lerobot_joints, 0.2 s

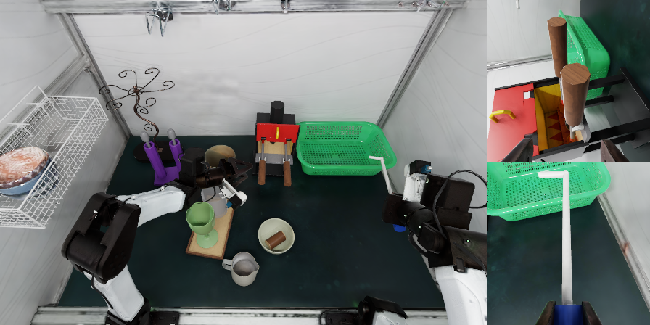R joints -14 47 59 -54 1 1, 242 -361 261, 73 -18 -66, -24 -97 0, 22. L joints -22 103 58 27 43 110, 402 18 183, 38 -90 -22, 3 25 -97, 55. Camera -78 14 792, 65 1 -76, 1 -100 -1
{"right_j1.pos": -14.0, "right_j2.pos": 46.6, "right_j3.pos": 59.4, "right_j4.pos": -54.4, "right_j5.pos": 0.6, "right_j6.pos": 0.7, "right_grip.pos": 23, "left_j1.pos": -22.3, "left_j2.pos": 102.7, "left_j3.pos": 58.0, "left_j4.pos": 26.6, "left_j5.pos": 43.4, "left_j6.pos": 109.7, "left_grip.pos": 59}

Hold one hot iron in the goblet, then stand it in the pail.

{"right_j1.pos": -14.0, "right_j2.pos": 46.6, "right_j3.pos": 59.4, "right_j4.pos": -54.4, "right_j5.pos": 0.6, "right_j6.pos": 0.7, "right_grip.pos": 0, "left_j1.pos": -22.5, "left_j2.pos": 103.3, "left_j3.pos": 57.6, "left_j4.pos": 26.8, "left_j5.pos": 43.7, "left_j6.pos": 109.8, "left_grip.pos": 58}
